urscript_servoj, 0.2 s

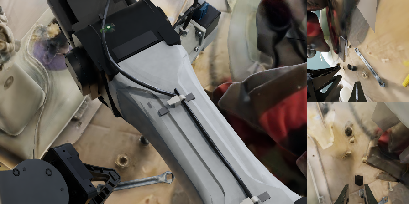R joints 52 140 123 -67 15 68, 341 56 43, 27 -8 -96, -28 -96 0, 24. L joints -53 83 22 21 -16 73, 240 68 46, 66 -42 -62, -56 27 -78, 0. Camera 62 -56 808, 34 14 -93, 39 -92 0
servoj([0.9080, 2.4383, 2.1411, -1.1698, 0.2605, 1.1816]) # right
rq_move(187) # right
servoj([-0.9275, 1.4444, 0.3806, 0.3591, -0.2811, 1.2700]) # left
rq_move(255) # left

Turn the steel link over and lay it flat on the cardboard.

servoj([0.8958, 2.3851, 2.0926, -1.1096, 0.2188, 1.1629]) # right
rq_move(188) # right
